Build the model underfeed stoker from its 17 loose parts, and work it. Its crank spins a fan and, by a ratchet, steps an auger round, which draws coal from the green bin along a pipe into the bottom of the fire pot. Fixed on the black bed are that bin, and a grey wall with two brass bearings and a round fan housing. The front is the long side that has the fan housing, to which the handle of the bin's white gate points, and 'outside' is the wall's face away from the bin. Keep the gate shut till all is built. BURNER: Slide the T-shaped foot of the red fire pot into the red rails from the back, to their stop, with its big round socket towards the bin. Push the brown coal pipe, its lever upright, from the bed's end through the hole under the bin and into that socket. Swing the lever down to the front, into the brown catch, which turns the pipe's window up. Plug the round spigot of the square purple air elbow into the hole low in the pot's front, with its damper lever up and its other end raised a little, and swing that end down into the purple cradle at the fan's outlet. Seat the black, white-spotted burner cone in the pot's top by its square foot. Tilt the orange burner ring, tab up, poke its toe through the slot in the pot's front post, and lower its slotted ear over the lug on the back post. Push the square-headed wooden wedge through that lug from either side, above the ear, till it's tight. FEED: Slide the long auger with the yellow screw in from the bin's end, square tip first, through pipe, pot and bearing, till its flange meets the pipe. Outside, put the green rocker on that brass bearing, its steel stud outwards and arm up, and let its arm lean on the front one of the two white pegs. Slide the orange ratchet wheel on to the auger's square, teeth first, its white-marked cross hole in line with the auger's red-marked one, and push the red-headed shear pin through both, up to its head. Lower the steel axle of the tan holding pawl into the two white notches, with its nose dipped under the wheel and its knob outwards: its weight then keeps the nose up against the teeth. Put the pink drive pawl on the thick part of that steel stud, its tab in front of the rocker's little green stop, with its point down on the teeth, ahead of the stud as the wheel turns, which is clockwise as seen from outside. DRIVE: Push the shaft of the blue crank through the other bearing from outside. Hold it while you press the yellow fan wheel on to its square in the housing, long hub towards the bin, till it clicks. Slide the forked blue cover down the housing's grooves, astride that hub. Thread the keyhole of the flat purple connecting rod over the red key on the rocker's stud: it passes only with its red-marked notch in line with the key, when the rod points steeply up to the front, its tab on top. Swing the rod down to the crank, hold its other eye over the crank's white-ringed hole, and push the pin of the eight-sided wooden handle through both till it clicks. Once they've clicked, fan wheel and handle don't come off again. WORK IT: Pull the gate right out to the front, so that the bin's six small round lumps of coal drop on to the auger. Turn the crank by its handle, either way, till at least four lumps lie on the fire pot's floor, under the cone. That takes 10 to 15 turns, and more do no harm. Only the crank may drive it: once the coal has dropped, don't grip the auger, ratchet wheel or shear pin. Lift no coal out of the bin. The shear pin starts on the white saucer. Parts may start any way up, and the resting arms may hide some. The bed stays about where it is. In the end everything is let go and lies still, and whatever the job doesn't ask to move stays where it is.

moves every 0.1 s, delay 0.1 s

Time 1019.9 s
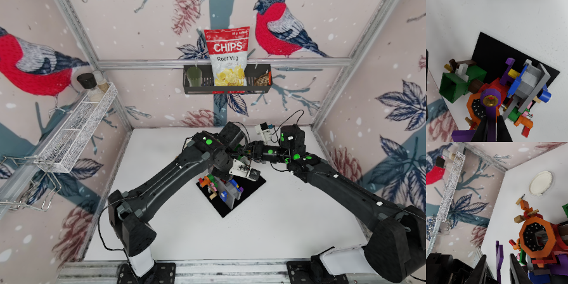C550 R523637357414535538547583531026 L515646340534590526457540419009

L509482518509508493492
L507482516508507493492
L507483513506506493492
L507484509504504493492
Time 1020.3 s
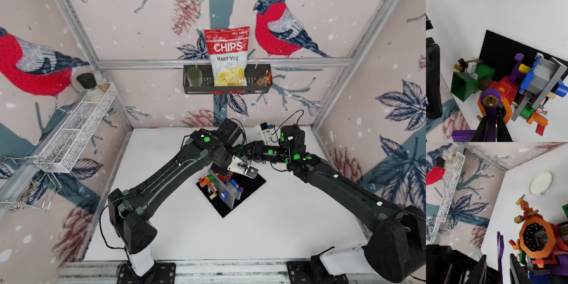C550 R523637357414535538547583531026 L515645344536589529453544424009

R500502500 L508485506503503493492
R501502500 L507487504502502494492
L506489503502502495492
L505492501501501495492
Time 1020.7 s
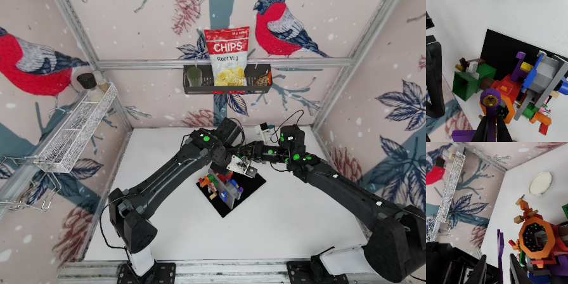C550 R523637357414535538547583531026 L515646345536589529452545424009

L505492501501501496492
L505492501501501496492
L505492501501501496492
L504492502501501496492
L504492502501501496492
L505492501501501496492
L505492501501501496492
L505492501501501496492
L505492502501501496492
L505492501501501496492
L505493501501501496492
L505492501501501496492
L505493501500501496492
L505493501500501496492
L508490500500502494492
L511487500501503492492
L511487501501502492492
L509488501501502493492
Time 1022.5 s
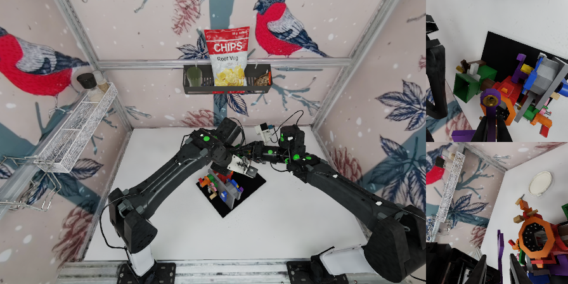C550 R523637357414535538547583531026 L517645345538588529453546425009

L504491501501501496492
L501494501501500498492
L498496501501499499492
L498496501
L499495501
L499495501
L499495501
L499496501
L499495501
L499495501
L499495501
L499496501
L499495501
L499496501
L499495501
L499496501
L499496501
L499496501
L499495501
L499496501
L499496501
L499493502
L500491502
L500491502
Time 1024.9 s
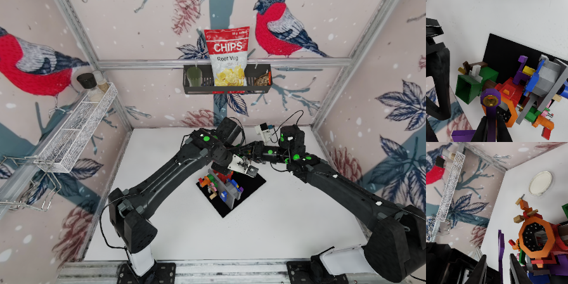C550 R523637357414535538547583531026 L517645345539587529453546425009

L500492502
L499498501
L498502500
L498502500
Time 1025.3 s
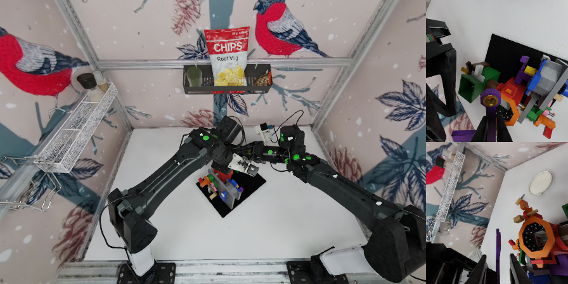C550 R523637357414535538547583531026 L517643345540587530453547425009

L498502500
hold
L499498501
L499497501
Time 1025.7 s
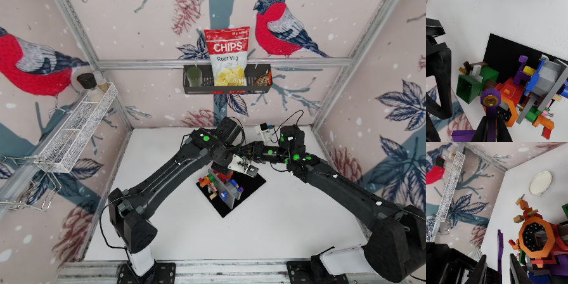C550 R523637357414535538547583531026 L517645345539587529453546425009

L499497501
L499497501
L499497501
L499497501
L499497501
L499497501
L498497500
L498497500
L499497501
L499496501
L499496501
L499496501
L499496501
R497502500500501501500 L499496501
R494504501 L499496501
R491506504500502502500 L499496501
R488504506500502502500 L499496501
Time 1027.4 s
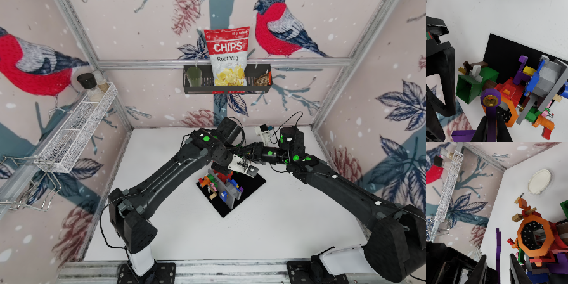C550 R523639357414535538547583530026 L517645345539587529453546425009

R486505508500503502500 L499496500
R490505508500503502500 L499496500
R491504509500503501500 L500496500
R492503509500503501500 L500496500
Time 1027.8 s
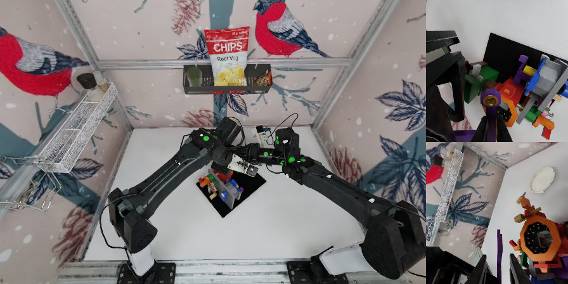C550 R519640357414534537546584530026 L517645345539587529453546425009

R490503509501503501500 L500496499
R490501509501503501500 L500496499
R492499509502503502500 L500496499
R493499509501503501500 L500496499
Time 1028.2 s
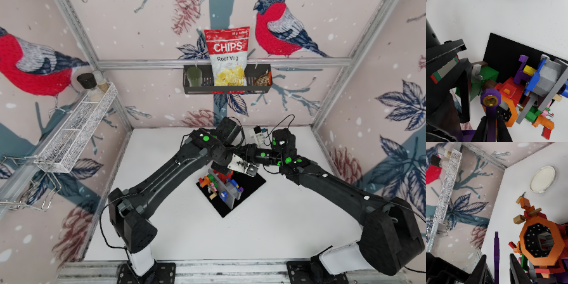C550 R517642358414535537546584529026 L517645345539587529453546424009

R495498508501503501500 L500496499
R496498507 L500497500
R496497506 L500497500
R496496506
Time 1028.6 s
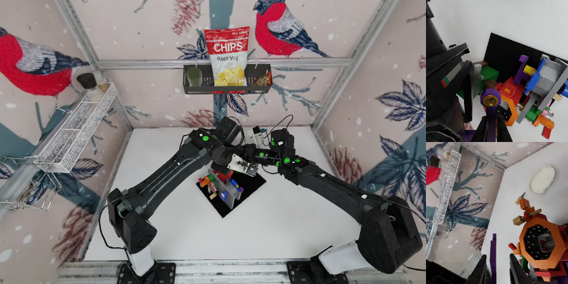C550 R517642358414535538546584528026 L517644345539587529454547425009

R496496506
R497497506
R497496506
R497496506
R497496506
R497496506
R497496506
R497496506
R498496504
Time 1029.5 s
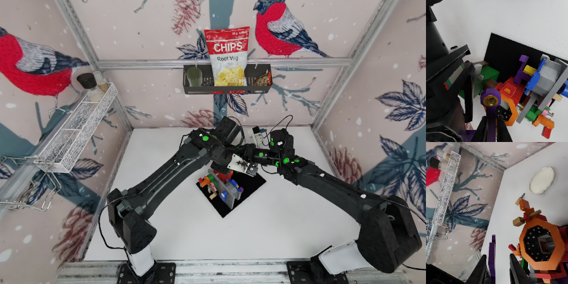C550 R516643359415535539547584527026 L517644345539587530454547425009

R498495503
R499494503
R499494502
R499495502
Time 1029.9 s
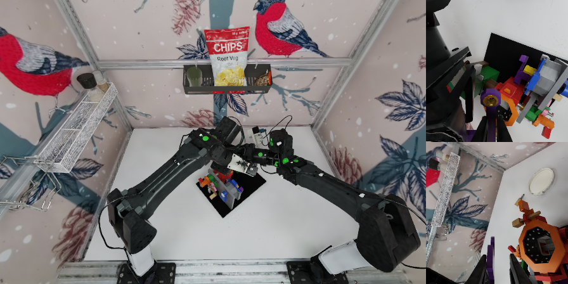C550 R516643359415534539547584527026 L517644345539587530454547425009

R499495502
R499495502
R499495502
R499495502
R499495502
R499496501
R500498500
R500499500
hold
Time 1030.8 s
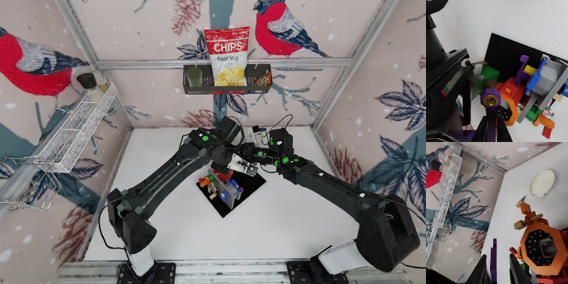C550 R516642360415533540546584528026 L517644345540587530454547425009

hold
R499499500
R499498500501499500500
R498498500
R498498500
R498499499
hold
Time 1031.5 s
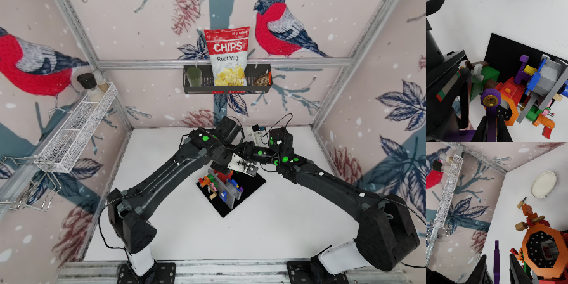C550 R515641360414533540546584529026 L517644345540587530454547425009

hold
hold
hold
R500501499500499499473
R500501499500499499473
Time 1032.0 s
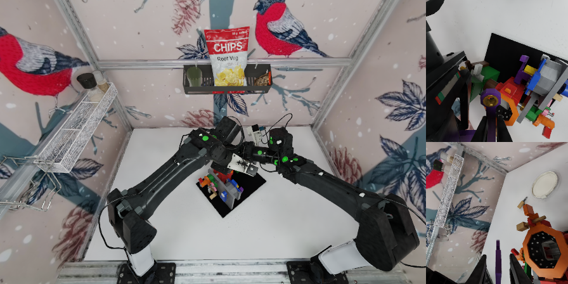C550 R515640360414533540546584529018 L517644345540587530454547425009

R500501499500499499489
R500501499499499499495
R500501499499499499495
R500502498499499499495
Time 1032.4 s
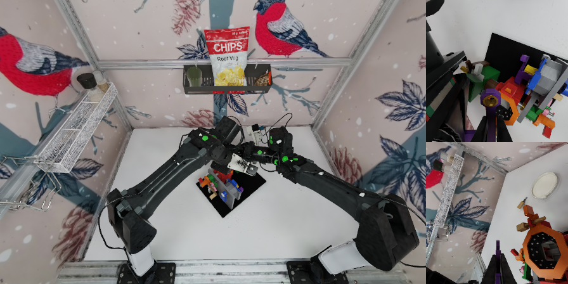C550 R515640360414533540546584530005 L517644345540587530454547425009

R500502498 L501502499
R500503498 L501502499
R500503498 L500502499
R500503498 L500502499
R500503498 L501502499
R500503498 L500502499
R500503498 L500502499
R500502498 L501502499
R500502498 L500502499
R500502498 L500502499
R500502498 L500502499
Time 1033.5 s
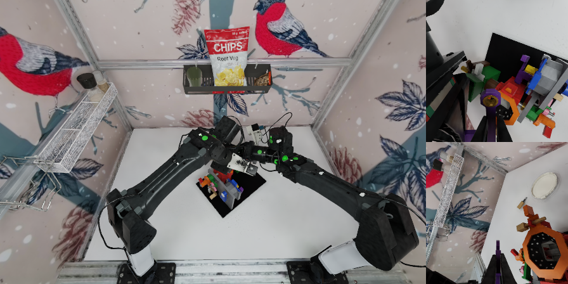C550 R515640360415533540546583530005 L517643345540587530454547425009

R500502498 L500502499
R500502498 L500502499
R500502498 L500502499499501501514
R500502499 L500502499499501501512
R500502499 L500502499499500501510
L500502499
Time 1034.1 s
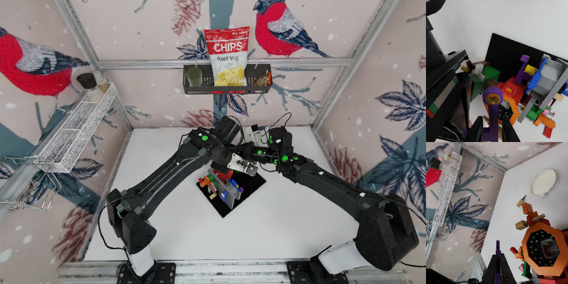C550 R515641360415535539547584528005 L517643345540587530454547425020

R500497501 L500502499
R500497502 L500502499
R500497502 L500502499
R500497502 L500502499
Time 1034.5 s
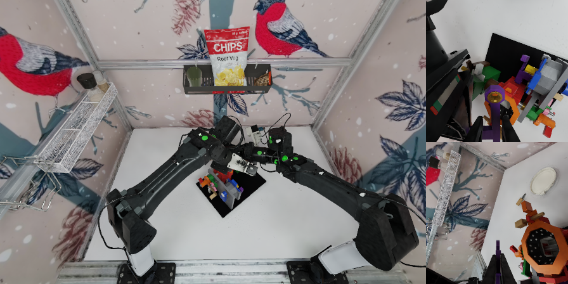C550 R515641359415535538547584528005 L517643345540587530454547425020

R500497502 L500503499
R500497502 L500504500
R500497502 L500504500
R500497502 L500504500
